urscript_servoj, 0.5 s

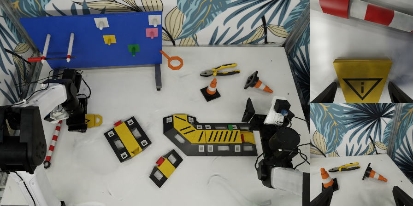R joints -8 82 12 66 -3 1, 366 -343 160, 99 -7 -8, -8 -100 -2, 91. L joints -1 117 78 -50 1 -99, 371 300 14, 1 -1 -100, 99 14 1, 78. Camera -10 -2 861, 48 2 -88, 1 -100 -2
servoj([-0.1315, 1.4388, 0.2179, 1.1574, -0.0461, 0.0189]) # right
rq_move(0) # right
servoj([-0.0147, 2.0376, 1.3586, -0.8712, 0.0096, -1.7289]) # left
rq_move(35) # left

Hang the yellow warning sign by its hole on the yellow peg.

servoj([-0.0303, 1.9931, 1.4009, -0.9788, 0.0025, -1.4195]) # left
rq_move(32) # left
